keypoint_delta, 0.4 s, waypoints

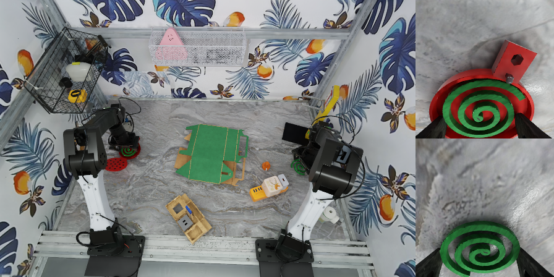R 412 890 449, 0 100 -1, 36 0 -93, 81. L -385 886 539, 1 100 -3, 100 -1 2, 77. Camera 903, -1 83 56, 100 1 0

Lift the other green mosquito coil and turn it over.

R500500500498500504502500496 L500471502502500508493499506
